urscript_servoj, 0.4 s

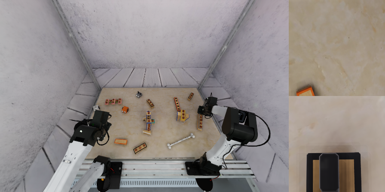R joints -20 111 63 -12 0 2, 417 -462 30, 46 -19 -86, -39 -92 0, 31. L joints -11 49 52 -68 -17 -75, 195 318 191, 45 22 -86, 84 -42 34, 51. Camera -43 62 784, 65 0 -76, 0 -100 0
servoj([-0.3465, 1.9304, 1.1044, -0.2146, 0.0047, 0.0423]) # right
rq_move(168) # right
servoj([-0.1905, 0.8529, 0.9105, -1.1846, -0.3039, -1.3051]) # left
rq_move(114) # left

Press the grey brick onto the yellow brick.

servoj([-0.2580, 1.7015, 1.1766, -0.5218, 0.0395, 0.1011]) # right
rq_move(255) # right
rq_move(112) # left
